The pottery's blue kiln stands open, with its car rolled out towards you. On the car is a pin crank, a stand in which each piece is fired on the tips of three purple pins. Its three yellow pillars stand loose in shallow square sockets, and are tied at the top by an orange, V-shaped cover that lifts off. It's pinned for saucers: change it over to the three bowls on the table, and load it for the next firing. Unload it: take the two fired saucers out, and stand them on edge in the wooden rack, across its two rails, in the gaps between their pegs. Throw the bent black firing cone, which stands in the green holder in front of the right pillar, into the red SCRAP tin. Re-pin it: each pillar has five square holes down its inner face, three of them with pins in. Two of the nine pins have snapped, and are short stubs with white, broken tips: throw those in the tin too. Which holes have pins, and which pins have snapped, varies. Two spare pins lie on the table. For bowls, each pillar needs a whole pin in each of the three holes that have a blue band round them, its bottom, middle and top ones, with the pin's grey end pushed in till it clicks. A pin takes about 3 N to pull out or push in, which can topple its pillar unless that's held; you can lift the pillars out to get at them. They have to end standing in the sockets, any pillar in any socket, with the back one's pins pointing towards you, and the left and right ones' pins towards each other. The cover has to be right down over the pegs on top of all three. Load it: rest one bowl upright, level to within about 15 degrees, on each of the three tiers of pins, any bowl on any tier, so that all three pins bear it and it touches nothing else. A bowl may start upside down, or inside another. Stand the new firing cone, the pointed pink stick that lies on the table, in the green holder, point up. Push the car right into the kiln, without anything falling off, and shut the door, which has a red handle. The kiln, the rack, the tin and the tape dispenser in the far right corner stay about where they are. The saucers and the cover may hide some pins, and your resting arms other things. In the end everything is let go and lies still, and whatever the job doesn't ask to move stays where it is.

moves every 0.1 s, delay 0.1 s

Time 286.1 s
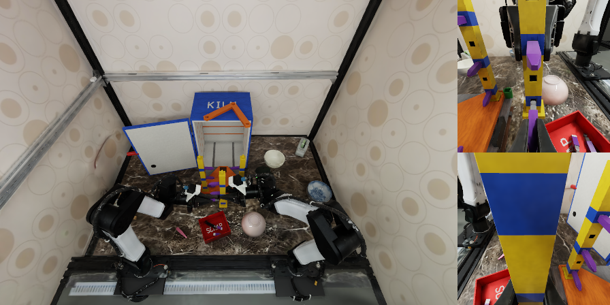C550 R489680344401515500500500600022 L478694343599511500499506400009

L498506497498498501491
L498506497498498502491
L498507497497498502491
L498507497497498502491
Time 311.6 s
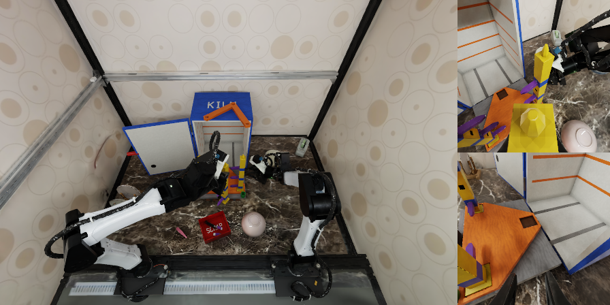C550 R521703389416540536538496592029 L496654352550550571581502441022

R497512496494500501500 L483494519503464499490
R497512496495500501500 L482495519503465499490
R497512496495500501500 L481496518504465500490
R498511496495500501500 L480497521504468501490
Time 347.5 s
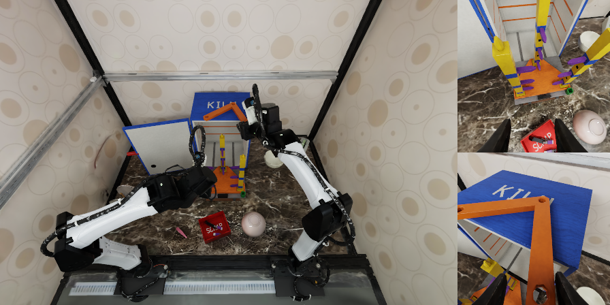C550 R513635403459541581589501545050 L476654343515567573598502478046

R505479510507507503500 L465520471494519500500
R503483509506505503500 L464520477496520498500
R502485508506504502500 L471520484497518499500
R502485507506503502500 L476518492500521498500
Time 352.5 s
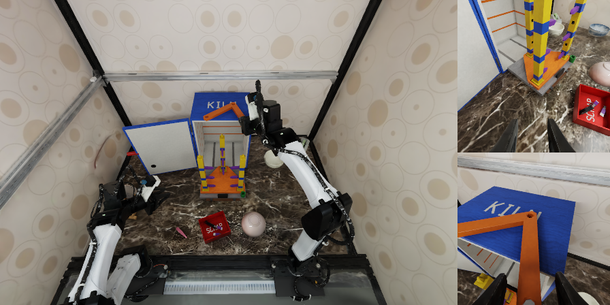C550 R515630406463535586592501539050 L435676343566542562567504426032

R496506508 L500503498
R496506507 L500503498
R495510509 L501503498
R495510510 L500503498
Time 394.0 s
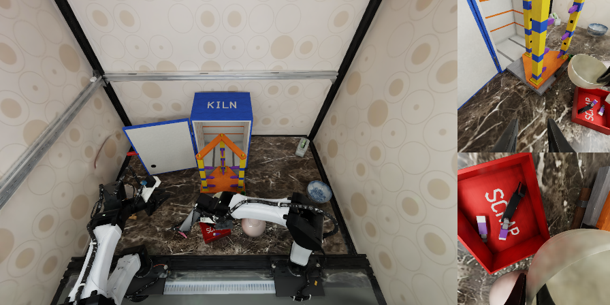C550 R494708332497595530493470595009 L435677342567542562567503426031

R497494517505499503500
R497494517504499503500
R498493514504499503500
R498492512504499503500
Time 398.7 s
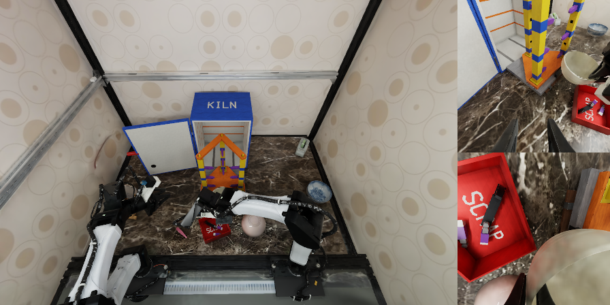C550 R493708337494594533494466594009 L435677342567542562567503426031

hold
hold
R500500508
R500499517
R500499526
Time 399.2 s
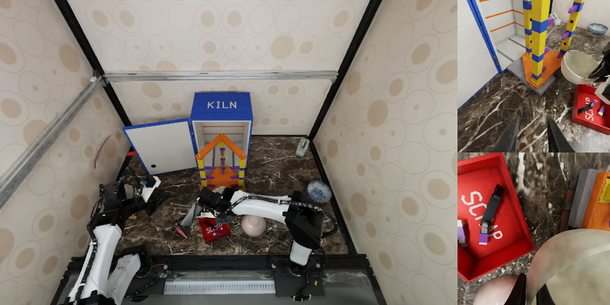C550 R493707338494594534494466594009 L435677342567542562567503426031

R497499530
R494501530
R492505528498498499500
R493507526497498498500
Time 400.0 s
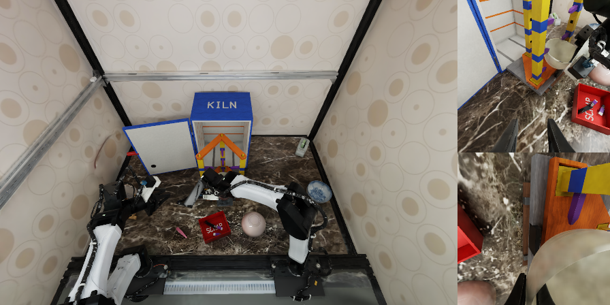C550 R494705356495593537496463593009 L435677342567542562567503426031

R495509512496498499500
R495509510496498500500
R495509508496498500500
R496510508496498500500
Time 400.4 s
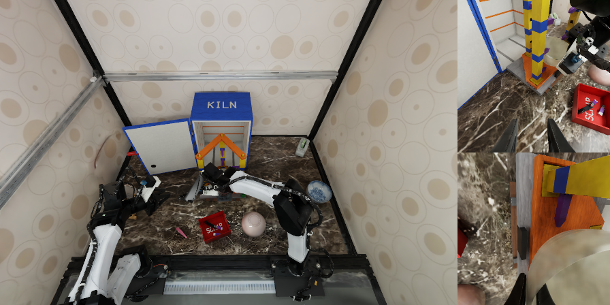C550 R494705361495593537495463593009 L435677342567542562567503426031

R494510508496498500500
R494509507497499500500
R494511506497499501500
R494512505497499501500
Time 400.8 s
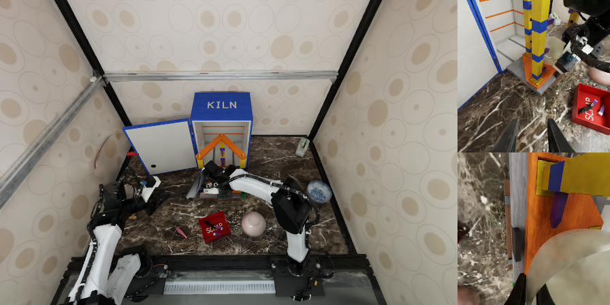C550 R494706363496593536494464593009 L435677342567542562567503426031

R494514504497499501500
R494516504497499501500
R494515502497499501500
R494514501497500501500
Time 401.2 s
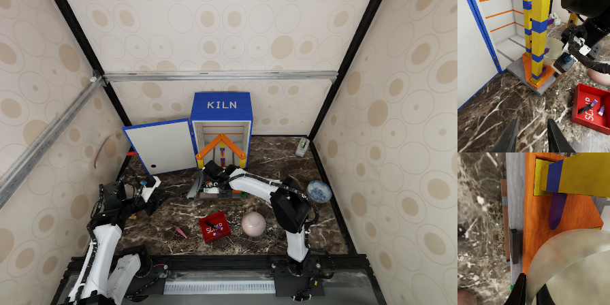C550 R494707364495593536494463593009 L435677342567542562567503426031

R495513500496500500500
R496514499496500500500
R496513499496500500500
R496512499496500500500
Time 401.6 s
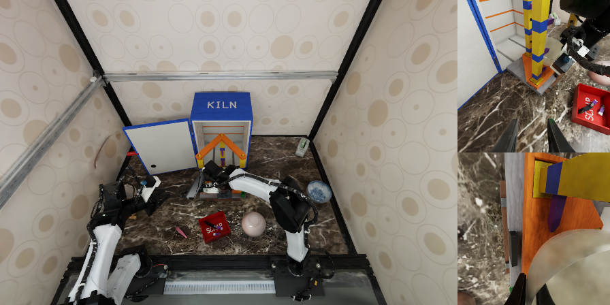C550 R494707365495593537494463593009 L435677342567542562567503426031

R496512499496500500500
R496512499496500501500
R496511500496500501500
R496511500496500500500
R496511499496500500500
R496511500496500500500
R497511500496500500500
R496511500496500500500
R496511500496500500500
R496511500496500500500
R496511500496500500500
R496511500496500500500
R498510499497500500500
R500508497
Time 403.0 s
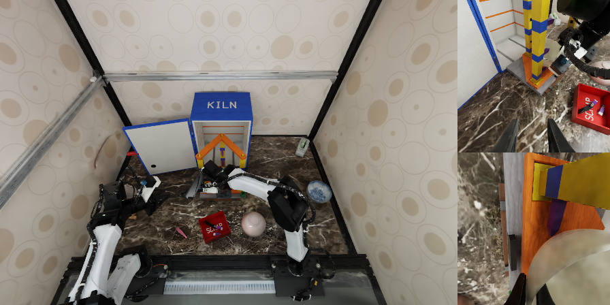C550 R493708365495593536494464593009 L435677342567542562567503426031

R500506496
R500506496
R500506496
R500506496
R500506496
R500503498
R500500500500500500500
R500500500500500500518
R500500499500500500518
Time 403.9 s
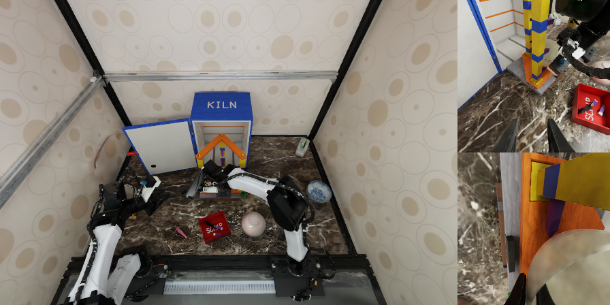C550 R493709366495593536494464593011 L435677342567542562567503426031

R500500499500500500512
hold
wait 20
R502493496
R502486493
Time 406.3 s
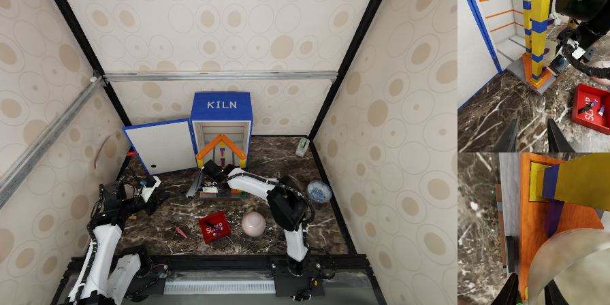C550 R493709366495593536494464593026 L435677342567542562567503426031

R502479492
R500472491
R497469488
R495469485502500503500
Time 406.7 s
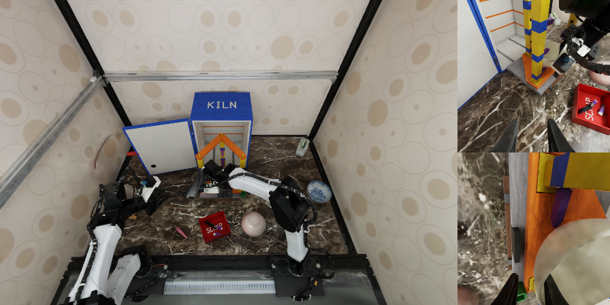C550 R495707364497594534493466594026 L435677342567542562567503426031

R496474482502500503500
R498479479
R499484476
R501490474
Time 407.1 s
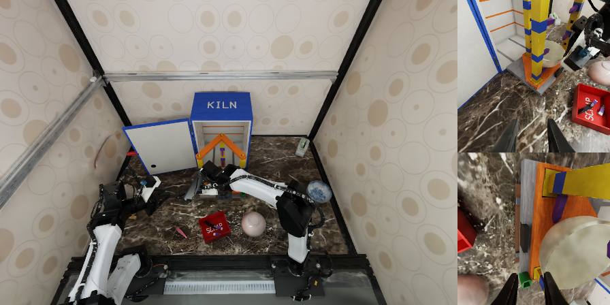C550 R493700358494594535493465593026 L435677342567542562567503426031

R505495473500501499500
R507496474499500499500
R511496475499499498500
R514496476498497498500
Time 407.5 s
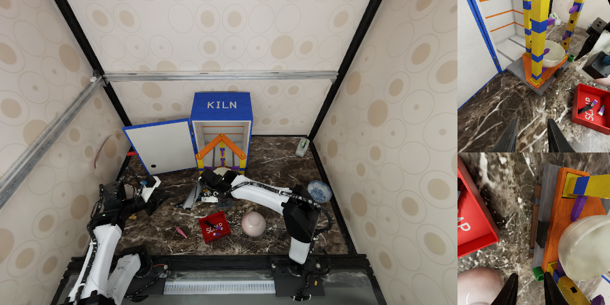C550 R494700349495594533491467594026 L435677342567542562567503426031

R524500476495493496500
R532503477492490495500
R526503483492490496500
R528504484491488496505
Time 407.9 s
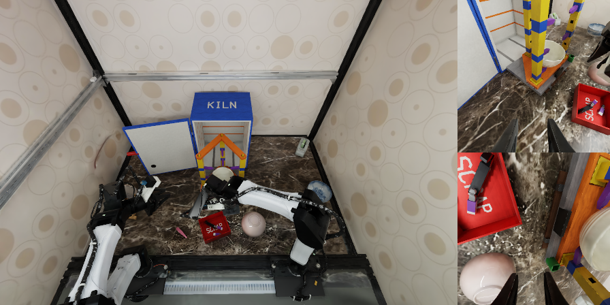C550 R502701341498596528484472595026 L435677342567542562567503426031

R531506485489486496505
R530506485490486496500
R531505484489485497532
R529505484489484499532
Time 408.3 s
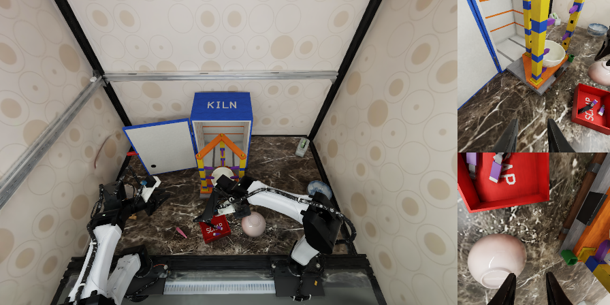C550 R511703338500598519474482595038 L435677342567542562567503426031

R530506483488485499517
R520503487491488499500
R514503488492488500533
R513503488493489500532
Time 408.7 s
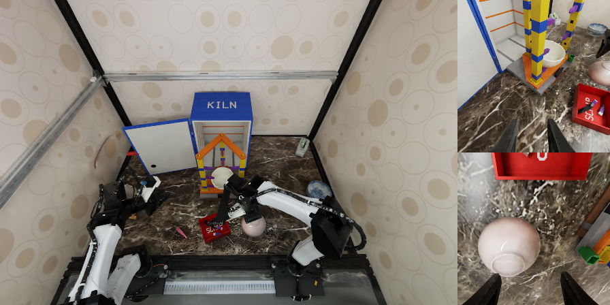C550 R520705334500599510464491593070 L435677342567542562567503426031

R516503488493491500517
R514501490494492500500
R511501491494493501500
R510501491494493501500
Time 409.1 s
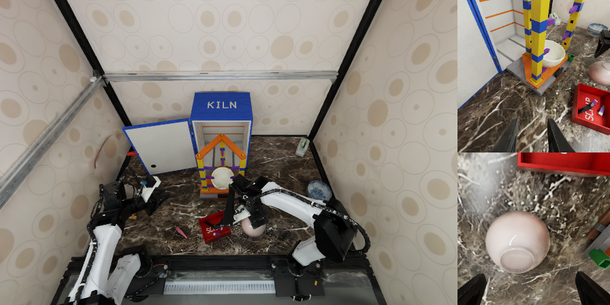C550 R524706332500600506458495591094 L435677342567542562567503426031

R510501491494494500500
R510501491495494500500
R510501491495495500500
R508501492496496500500
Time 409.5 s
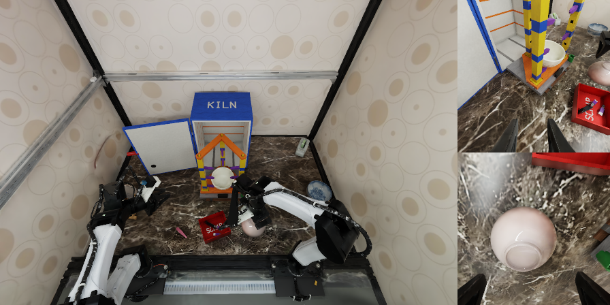C550 R527707331500600502454498589094 L435677342567542562567503426031

R505499493496497501500
R502499494497497501500
R502499494497498500500
R502499494497498500500
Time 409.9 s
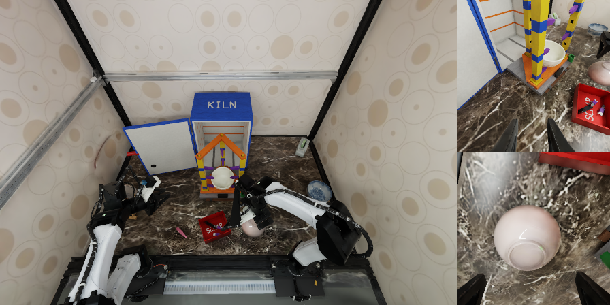C550 R528707331500600501452499588094 L435677342567542562567503426031

R502499495497499500500
R502499495
R502499495
R502499495
R502499495
R502499496
R501499497
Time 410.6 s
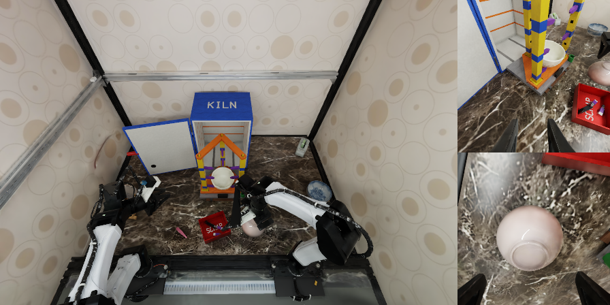C550 R528707330500600499452501588094 L435677342567542562567503426031

hold
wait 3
R500508501
R500515501
R500517502
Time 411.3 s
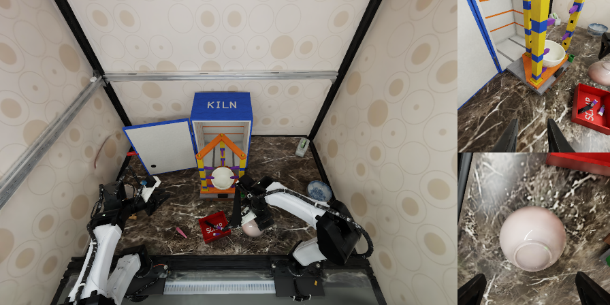C550 R529708329500600497451502587094 L435677342567542562567503426031

R498517504
R496515507
R496516506
R496515506
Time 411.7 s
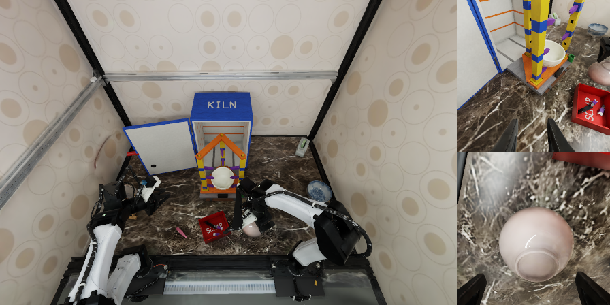C550 R529712328500600497451502587094 L435677342567542562567503426031

R497513505
R497512505
R497513504
R497514504
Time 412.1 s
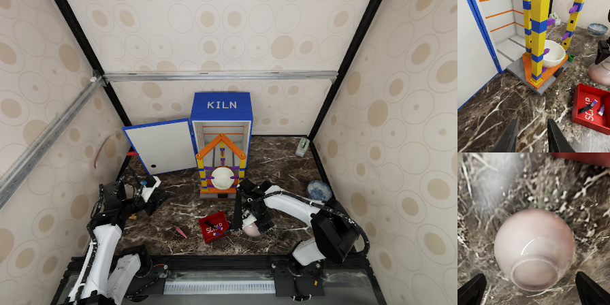C550 R529714329500600498451502587094 L435677342567542562567503426031

R498511504
R497508504
R497506504
R498505503
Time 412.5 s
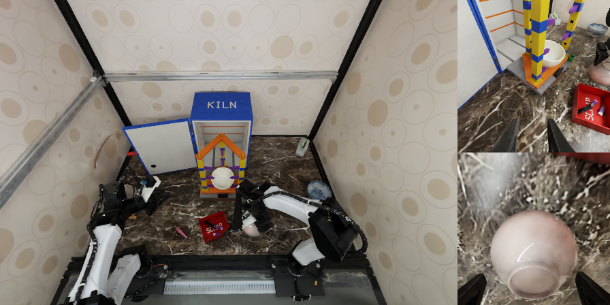C550 R529716329499600498451501587094 L435677342567542562567503426031

R498505502
R499505502
R499505502
R499505502
R499505502
R499505502
R499505501
R499504501
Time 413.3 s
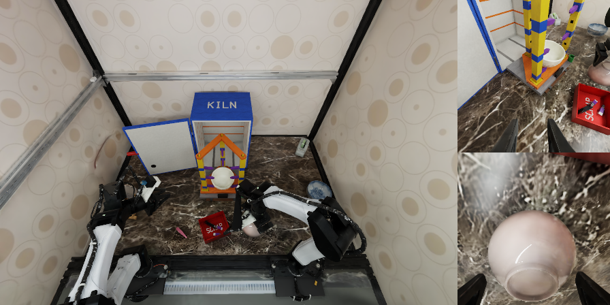C550 R529717330499600498451501587094 L435677342567542562567503426031

R499502501
hold
hold
hold
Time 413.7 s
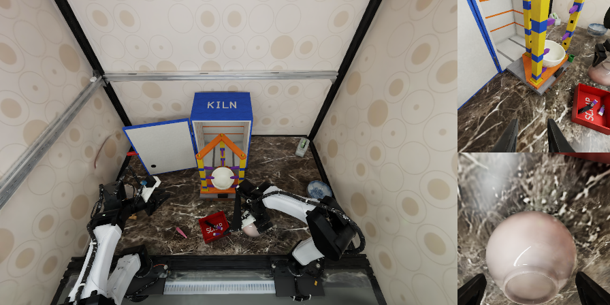C550 R529717330499600498451501587094 L435677342567542562567503426031

R499503500
R499506501
R499507501
R500507500
R500506500
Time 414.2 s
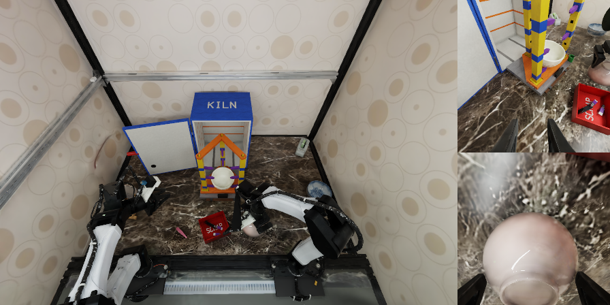C550 R529719330500600498451502587094 L435677342567542562567503426031

R500500500
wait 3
R500500500500500500495
R500500500500500500495
R500500500500500500495
R500500500500500500506
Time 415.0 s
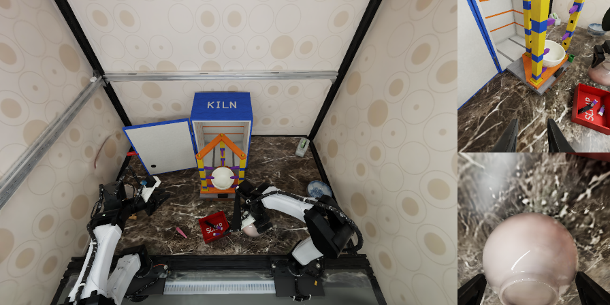C550 R529719330500600498451502587094 L435677342567542562567503426031

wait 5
R500497500
R500494500
R500491500
R500488500
R500486500
R500484500500500500506
R500485500500500500506
R500487501
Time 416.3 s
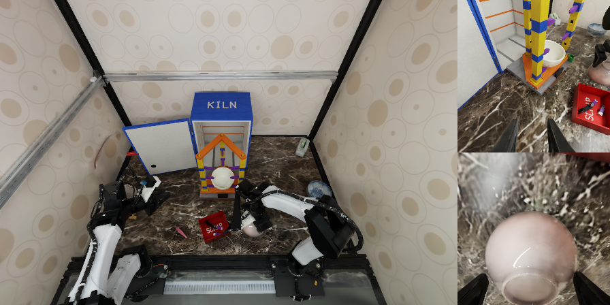C550 R529717330500600497451503587089 L435677342567542562567503426031

R500489501501500501506
R499490501
R499490502502500501506
R499491501
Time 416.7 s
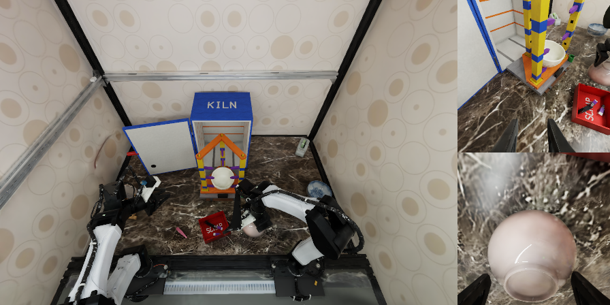C550 R529717329501600497451503587084 L435677342567542562567503426031

R498491502501500501506
R498491502
R499492501501500501506
R499492501
